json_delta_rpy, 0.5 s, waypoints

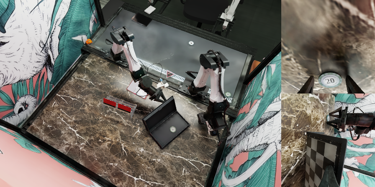R 200 174 107, 8 93 -37, 4 36 93, 0. L 165 441 13, -1 -1 -100, 64 -77 0, 55. Camera 687 270 1150, -40 -22 -89, -47 88 -1

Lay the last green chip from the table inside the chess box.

{"right": {"position": {"x": -0.3, "y": -0.1, "z": 0.1}, "rotation": {"roll": 0.0, "pitch": 0.0, "yaw": 0.1}}, "left": {"position": {"x": -0.1, "y": 0.1, "z": 0.0}, "rotation": {"roll": 0.0, "pitch": 0.0, "yaw": 0.5}, "grip": 0.46}}
